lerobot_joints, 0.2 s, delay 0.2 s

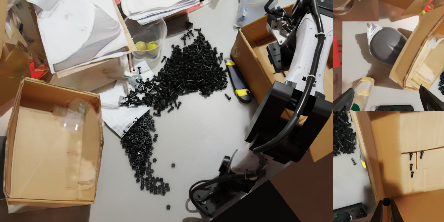R joints -58 93 83 -77 -1 -41, 163 -480 163, 6 -4 -100, -29 -96 2, 9. L joints 13 77 97 -86 7 12, 269 274 304, 43 -2 -90, -1 -100 2, 92. Camera -14 -18 932, 29 -19 -94, -55 -84 0
{"right_j1.pos": -57.9, "right_j2.pos": 92.9, "right_j3.pos": 82.9, "right_j4.pos": -76.7, "right_j5.pos": -1.2, "right_j6.pos": -40.5, "right_grip.pos": 10, "left_j1.pos": 13.0, "left_j2.pos": 77.4, "left_j3.pos": 97.4, "left_j4.pos": -85.7, "left_j5.pos": 7.2, "left_j6.pos": 12.4, "left_grip.pos": 100}

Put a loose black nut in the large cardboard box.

{"right_j1.pos": -66.3, "right_j2.pos": 100.2, "right_j3.pos": 89.9, "right_j4.pos": -76.6, "right_j5.pos": -2.6, "right_j6.pos": -51.8, "right_grip.pos": 5, "left_j1.pos": 13.0, "left_j2.pos": 77.4, "left_j3.pos": 97.4, "left_j4.pos": -85.7, "left_j5.pos": 7.2, "left_j6.pos": 12.4, "left_grip.pos": 100}
